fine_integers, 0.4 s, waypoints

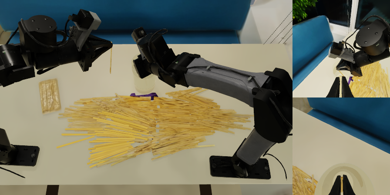R 320 -46 170, 64 43 -64, 57 -82 1, 5. L 249 41 326, 52 -79 -32, -84 -55 0, 5. Camera -176 -89 850, 45 2 -89, 5 -100 0
32039,-4554,17039,-25226,-7932,-11858,534,24938,4128,32576,19220,-10327,13732,521

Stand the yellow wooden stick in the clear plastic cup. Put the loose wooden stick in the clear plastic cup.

32315,-4643,16105,-25126,-7832,-11721,184,24940,4124,32589,19223,-10329,13709,56
